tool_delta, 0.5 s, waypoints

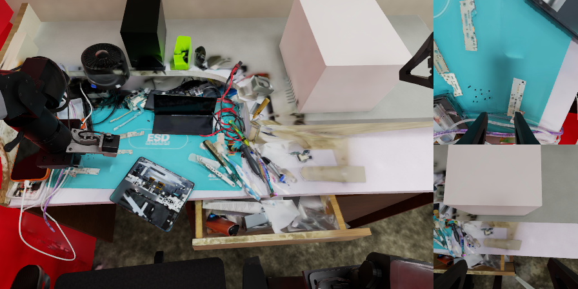R 334 241 265, -5 86 52, 100 0 10, 92. L -290 517 240, 2 100 5, 5 5 -100, 32. Camera 556, 4 87 48, 100 -5 0

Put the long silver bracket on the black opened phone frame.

L500509499493497512499
